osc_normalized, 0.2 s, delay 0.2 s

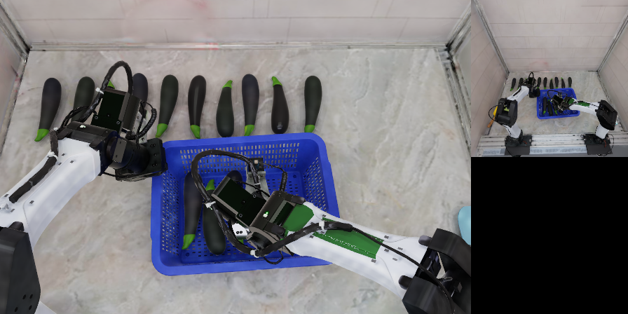R 256 -33 75, 40 2 -92, -6 100 0, 39. L 356 164 98, 23 -35 -91, -5 93 -37, 13. Camera 0 7 883, 43 0 -90, -1 -100 0

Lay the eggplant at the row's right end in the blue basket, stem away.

[-0.001, -0.002, -0.079, -0.005, 0.002, 0.001, 0.29, 0.000, 0.000, 0.000, 0.000, 0.000, 0.000, 0.85]
